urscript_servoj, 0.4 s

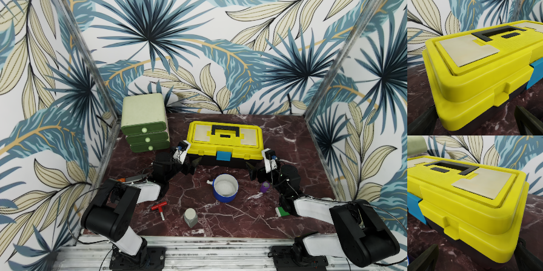R joints 15 78 17 47 -10 -3, 351 -182 136, 87 41 -27, 43 -90 0, 89. L joints -20 93 31 46 17 6, 387 111 140, 75 -60 -27, -62 -78 -1, 89. Camera -102 68 904, 61 -2 -79, -1 -100 1
servoj([0.2616, 1.3691, 0.2987, 0.8126, -0.1762, -0.0471]) # right
rq_move(0) # right
servoj([-0.3415, 1.6157, 0.5463, 0.8061, 0.3043, 0.1097]) # left
rq_move(0) # left

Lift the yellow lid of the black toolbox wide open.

servoj([0.2907, 1.2655, 0.3843, 0.6721, -0.2544, -0.0499]) # right
servoj([-0.3734, 1.5288, 0.5977, 0.7075, 0.3925, 0.1060]) # left
